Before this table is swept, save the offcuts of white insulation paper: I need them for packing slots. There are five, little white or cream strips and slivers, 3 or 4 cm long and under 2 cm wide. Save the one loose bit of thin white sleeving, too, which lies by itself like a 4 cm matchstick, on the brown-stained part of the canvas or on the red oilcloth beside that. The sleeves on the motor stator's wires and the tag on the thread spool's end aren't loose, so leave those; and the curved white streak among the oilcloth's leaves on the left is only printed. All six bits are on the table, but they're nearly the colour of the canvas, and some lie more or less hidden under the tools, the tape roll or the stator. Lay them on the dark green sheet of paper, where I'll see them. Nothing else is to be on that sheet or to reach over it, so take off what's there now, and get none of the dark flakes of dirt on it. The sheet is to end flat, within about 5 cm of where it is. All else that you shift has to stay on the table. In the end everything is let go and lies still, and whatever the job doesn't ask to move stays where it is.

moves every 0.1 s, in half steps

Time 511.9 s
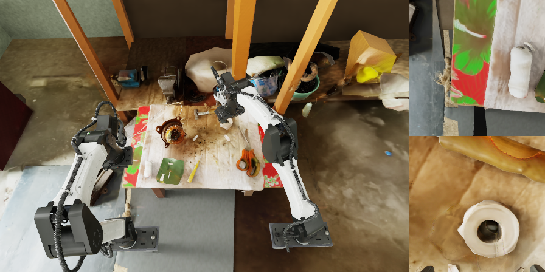C559 R521715398490599514585501552068 L422698339498599517600500508014

R507502381462504477490
R510520404470506479490
R516518438481508485490
R519510463488508489490
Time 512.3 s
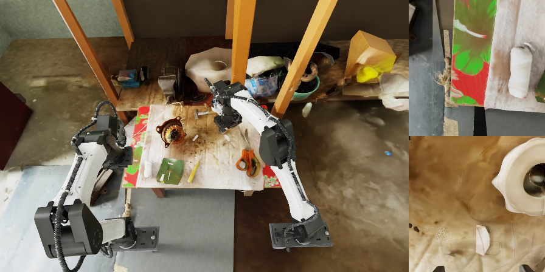C559 R520717386497600500585502552052 L422698339498599517600500508014

R515500481495506493490
R514494485497506493490
R514494485497504493490
R511494486497504493490
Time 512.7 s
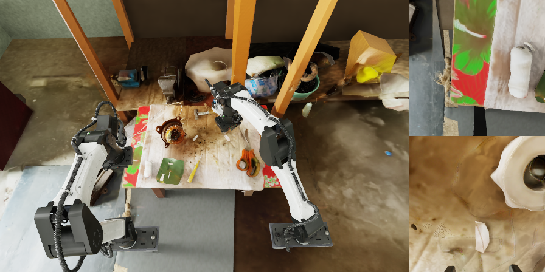C559 R521717385498600499586502551037 L422698339498599517600500508014

R509496488499504496491
R506498491499502496495
R503500495
R498502500
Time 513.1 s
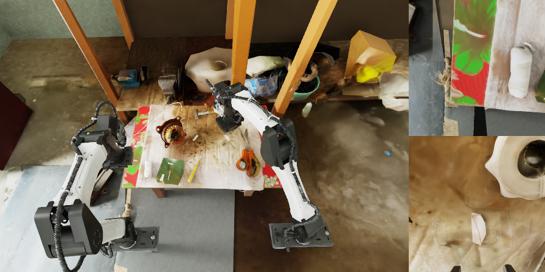C559 R522717384500600499587500550031 L422698339498599517600500508014

hold
R496502499
hold
hold
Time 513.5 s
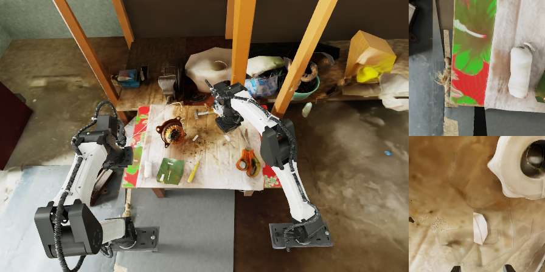C559 R522717383500600499587500550031 L422698339498599517600500508014

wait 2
R500514500
R500526498
R501542496
R498548502
R493540513507500506500
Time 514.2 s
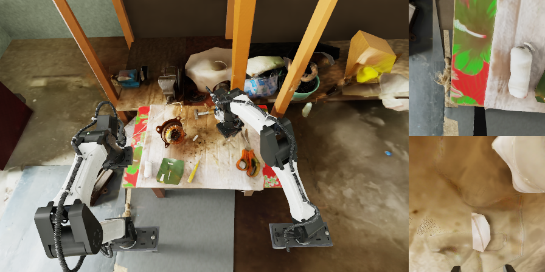C559 R524724380504600494587500550031 L422698339498599517600500508014

R487532520510500509500
R487522522512500509500
R488522518511500507500
R488518518509500506500
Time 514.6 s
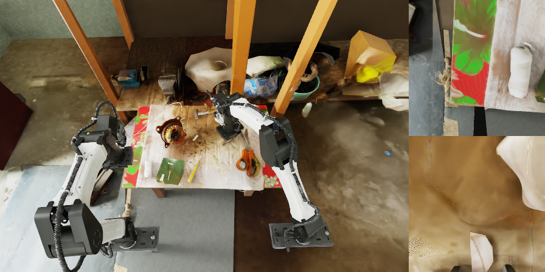C559 R524729380503600495587500550031 L422698339498599517600500508014

R488516518509500506500
R490516516507500506500
R491516514507500506500
R491516512505500505495
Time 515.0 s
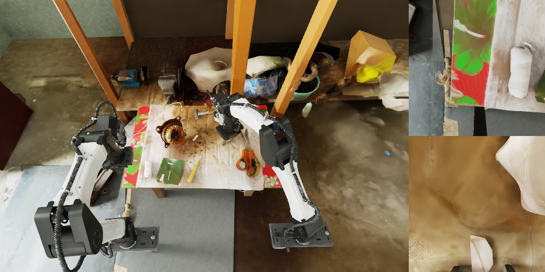C559 R524729381502600496587500550030 L422698339498599517600500508014

R493516511505500505495
R493516511505500503494
R495516511505500503494
R496516509503500503494
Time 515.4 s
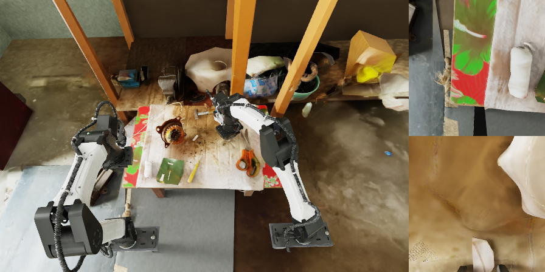C559 R523729381501600498586500550021 L422698339498599517600500508014

R496516507502500502494
R499514506500500502494
R499514504500500500494
R500514500498500500494
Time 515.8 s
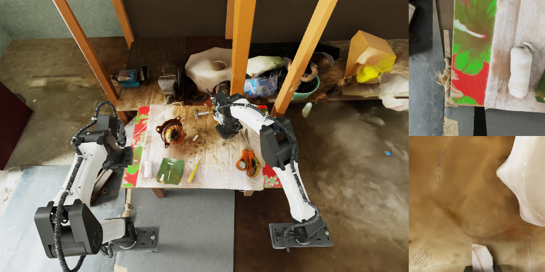C559 R522729382500600499586500550013 L422698339498599517600500508014

R502514498496500499495
R503514497496500499495
R503514497496500499495
R503514497496500499495
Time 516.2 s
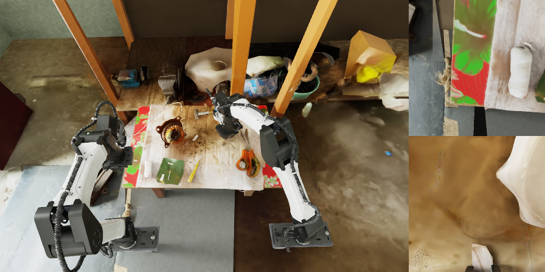C559 R522729382500600500586500550012 L422698339498599517600500508014

R503500497496500499507
R501486496
R501460496
R498436500
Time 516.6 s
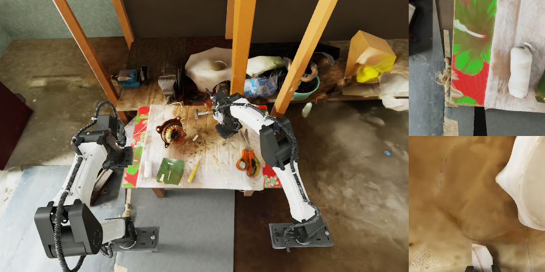C559 R522727384499600501586500550012 L422698339498599517600500508014

R501426494
R505430487495500497500
R511452478491500496500
R514468476491500496500
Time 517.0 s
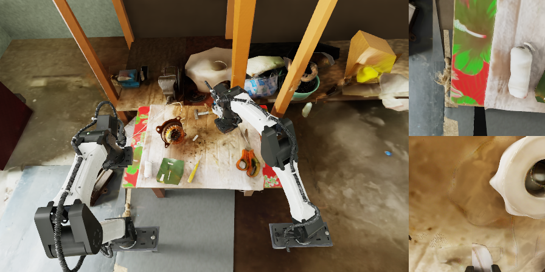C559 R521720385498600502586500550012 L422698339498599517600500508014

R513478478491500496500
R510480482493500496500
R508480481493500496500
R508480483495500497500
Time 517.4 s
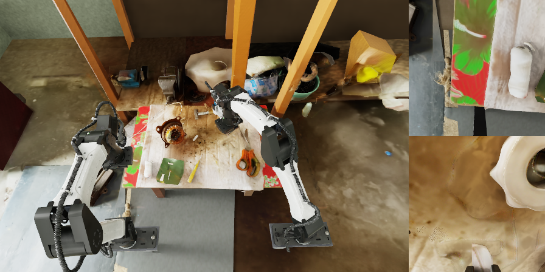C559 R522720384499600500586500550012 L422698339498599517600500508014

R505482487
R504484491
R503486497
R500488500
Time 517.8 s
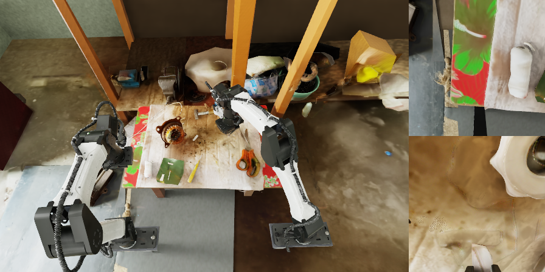C559 R522719382501600498587500550012 L422698339498599517600500508014

R500492500
R500494502
R500494502
R500494502
R498496502
R500496502
R500496502
R500496502
R498496502
R498496502
R500496502
R474494486503492503500
R449494472505484505500
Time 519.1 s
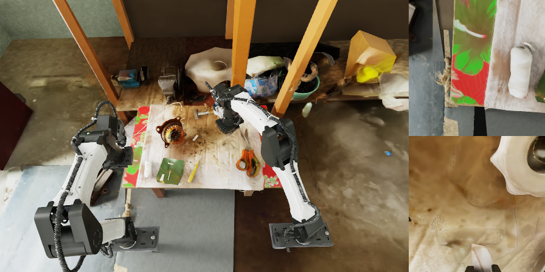C559 R522718381501600498586500551012 L422698339498599517600500508014

R408492446508470508500
R370490431514458511500
R353488424517450514500
R351490425517448516500
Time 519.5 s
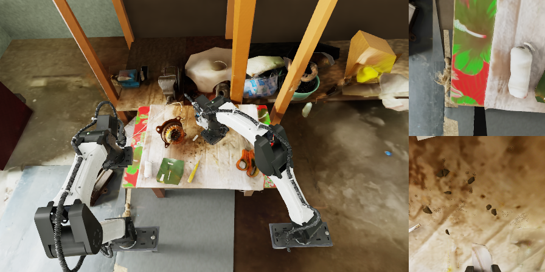C559 R504717369498600502574500567012 L422698339498599517600500508014

R358492431516450518500
R361494436514452518500
R362496438512452519500
R360496439512452519500
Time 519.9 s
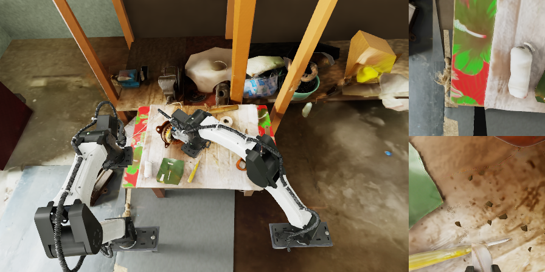C559 R483713356490599507556500583012 L422698339498599517600500508014

R379516448509458516500
R400544453504462509500
R439572472500474502500
R463580492498484500500
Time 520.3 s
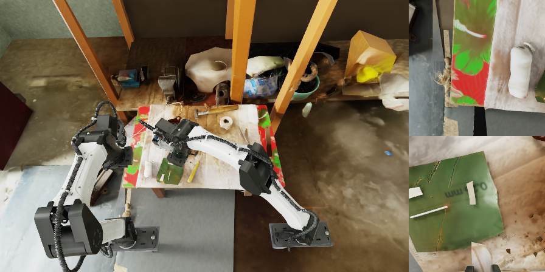C559 R470713348483598509543500590012 L422698339498599517600500508014

R477574503498490500500
R483574502498492500500
R487578501497494497500
R490582500497494497500
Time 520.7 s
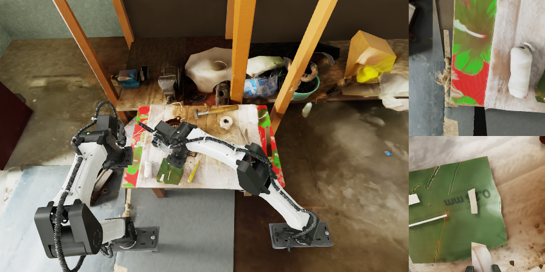C559 R469716349482598509542499591012 L422698339498599517600500508014

R489570502498494500500
R490564500496494499500
R487552501498494500500
R487544501498494500500
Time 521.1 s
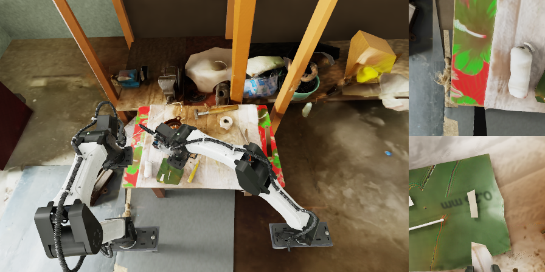C559 R469719349482598509542500591012 L422698339498599517600500508014

R487544501498494500500
R490544500498494500500
R492542500498494498500
R496532499
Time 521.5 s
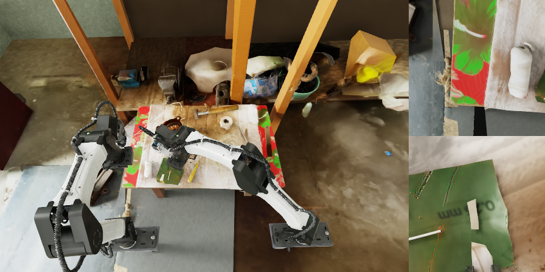C559 R468724349482598508540500591012 L422698339498599517600500508014

R498518498
hold
R498496498
R498494498
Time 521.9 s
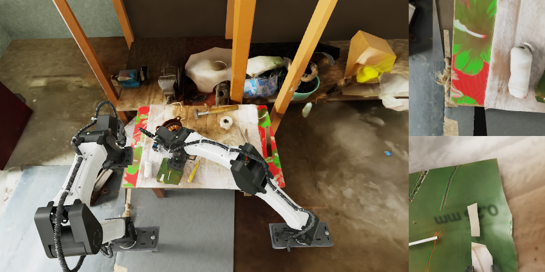C559 R468725349483598508539500592012 L422698339498599517600500508014

R500496498
R500496498
R500496498
R500496498
R500496498
R500496498
R500496498
R500488490
R502482482
R503492478
R503498478
R498484489503502505500
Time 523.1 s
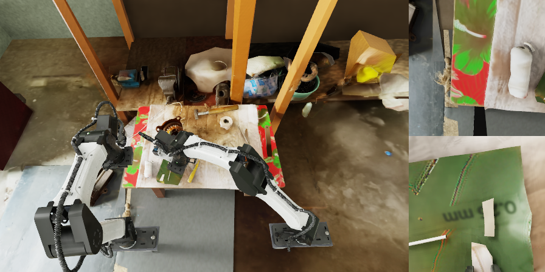C559 R469728346484599506538500593012 L422698339498599517600500508014

R497480493501504504500
R497480493
R497480493
R497480493
R497480493
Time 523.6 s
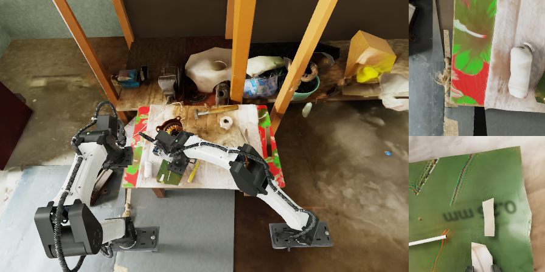C559 R468728346484598507538500592012 L422698339498599517600500508014

R497482493
R499482496
R500484502
R503484507
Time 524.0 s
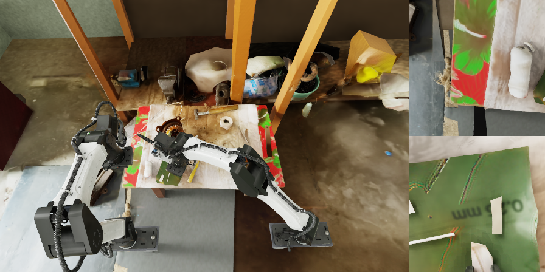C559 R468727344484598507539500592012 L422698339498599517600500508014

R502486509
R502492509
R503498507
R501502504
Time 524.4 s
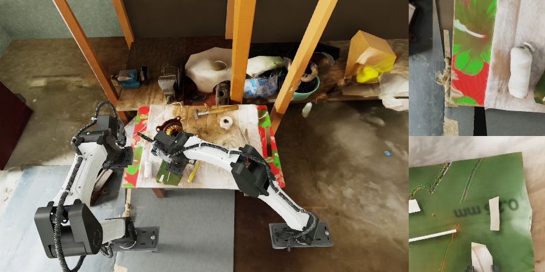C559 R467725344482598507539500592012 L422698339498599517600500508014

hold
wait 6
R500502502500500500514
R500502502500500502513
R500502502500500500507
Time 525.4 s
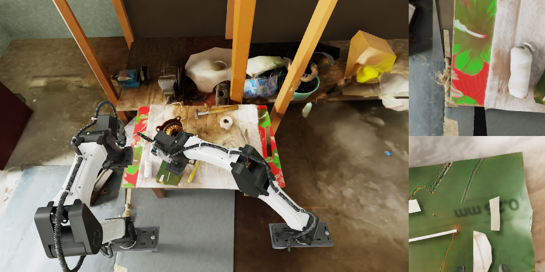C559 R467725344482598507539500592025 L422698339498599517600500508014

hold
hold
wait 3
R500476502
R500452500
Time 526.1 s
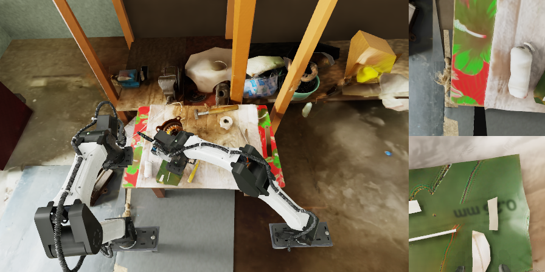C559 R467723345481598508539500592025 L422698339498599517600500508014

R520410501500506500500
R548386497497512495500
R600402494492530490507
R634416496492546490507
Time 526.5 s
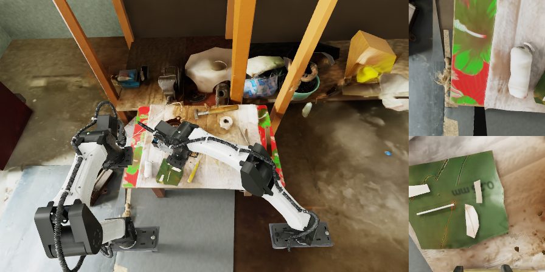C559 R473710346482598508546501589029 L422698339498599517600500508014

R663444494492556488509
R667470497491560486506
R658486499491562486507 L515486524500508500500
R653492502493562486500 L530474548502516500500
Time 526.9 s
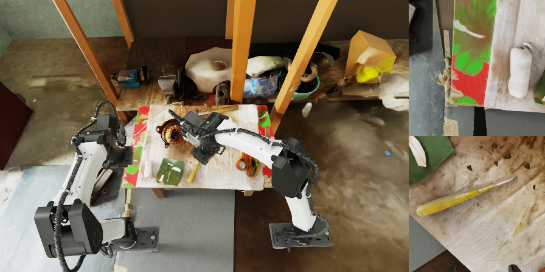C559 R499703346489599505570504572039 L423698340498599517600500507014

R653492502495560487500 L552452586504528501509
R656486501494560488500 L570444608504536501509
R656484501494560488500 L583448615504542501508
R657486497492558488500 L590458611502544500500
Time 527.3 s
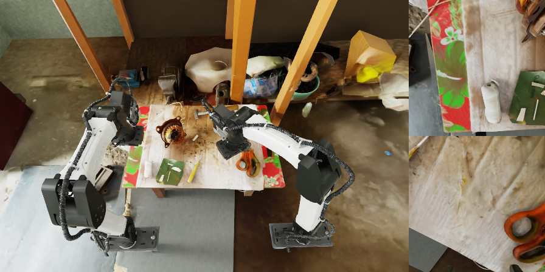C559 R522700348493600504589504546040 L434688359501597522599501489025

R642492489489552487500 L597478604500542502500
R627496482487544487500 L604492604497540503500
R595512479488532489500 L608504601497540503500
R574526474488524489500 L608510601497538505500
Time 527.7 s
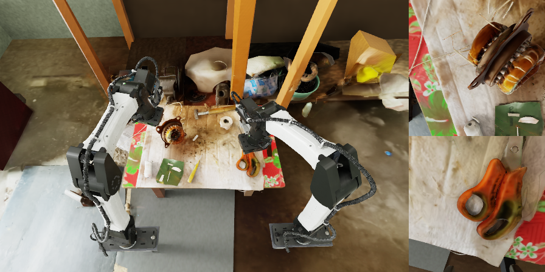C559 R540699350496600502597503524040 L450685378505597523595502469026

R545524473490514490500 L597512588499534506500
R525516479494506492500 L587514577497532505500
R514508485497502493500 L561516549494524507500
R514506485497502493500 L540518530492520506500
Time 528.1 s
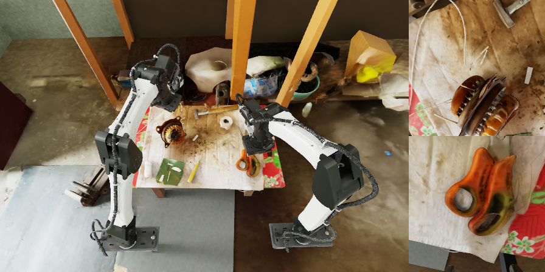C559 R543700349497600500598503520040 L464684393508596526590504457026

R514506485497502493500 L520522504490514506500
R514506485497502493500 L512520494490510506500
R513506489497502495500 L508520492493506505500
R510502492 L509520498495506503500
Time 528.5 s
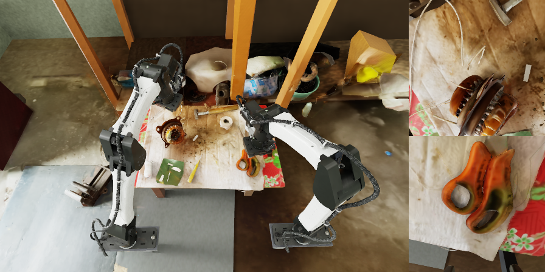C559 R544701347498600499598502520040 L465684392507597524589504455026

R507500495 L510522500495506503500
R505500495 L510520500495506503500
R505500497 L510520500495504503500
R503502497 L506516501
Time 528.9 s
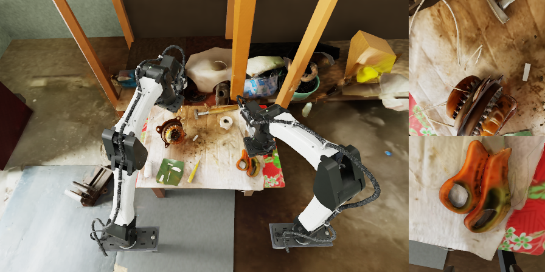C559 R545701347499600499598501519040 L466687392507597521588504453026

L502504500
L500496502
L500494502
L500496502
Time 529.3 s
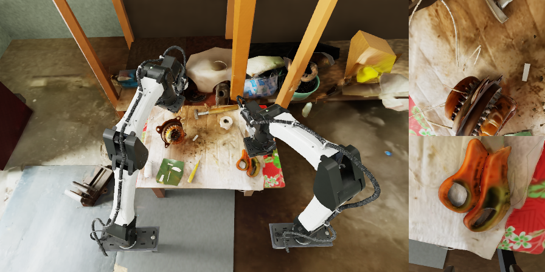C559 R545701347499600499598501519040 L466687392507597521588504452026

hold
hold
hold
L523510491499516504500
L549522482499532506500
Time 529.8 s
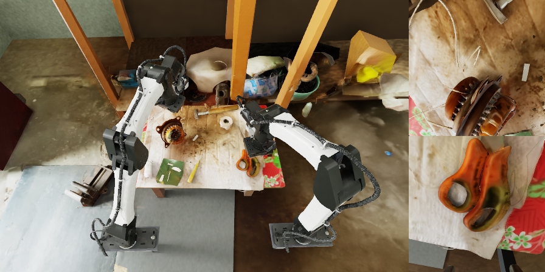C559 R545701347499600499598501519040 L467687392507597521586505450026

L580538473496554509500
L600554467493568513500
L588568473493568513500
L568574481493560513500
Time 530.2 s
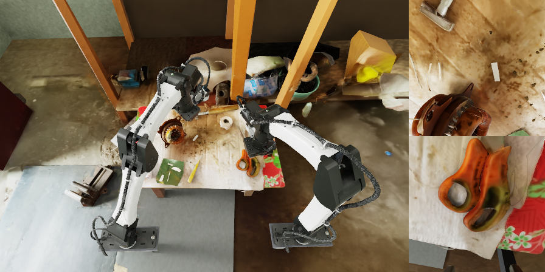C559 R545701347499600499598501519040 L482694386507599515565506425026

L539574490489538512500
L524580495485522511500
L510590500483510511500
L503588497481504510500
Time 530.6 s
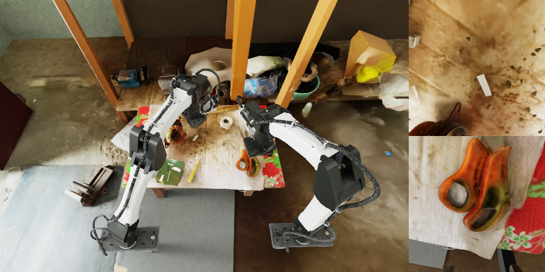C559 R545701347499600499598501519040 L486707385503600506555503417026

L501568494486502509500
L501554496488502508500
L499530494492502506500
L497514493495502505500
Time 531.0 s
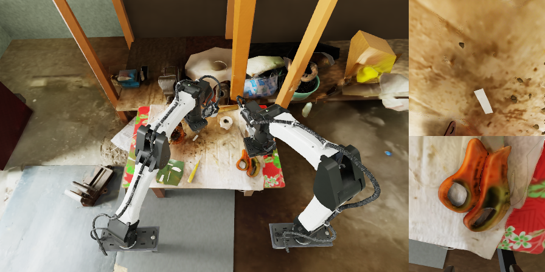C559 R545701347499600499598501519040 L487716386500600501555501417026

L498504491
L498502491
L498504491
L496508489
